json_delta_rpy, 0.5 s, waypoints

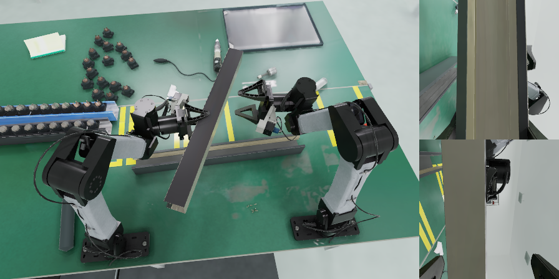R 352 -94 211, 6 100 4, 1 -4 100, 91. L 321 17 183, 10 -99 -5, 3 -4 100, 57. Camera -125 35 837, 50 -3 -87, -9 -100 -2

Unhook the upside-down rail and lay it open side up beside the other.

{"right": {"position": {"x": 30.6, "y": -32.4, "z": 44.5}, "rotation": {"roll": -0.2, "pitch": 18.8, "yaw": -9.3}, "grip": 1.00}, "left": {"position": {"x": -0.6, "y": 3.6, "z": 3.3}, "rotation": {"roll": 7.8, "pitch": -4.9, "yaw": -4.7}, "grip": 0.18}}
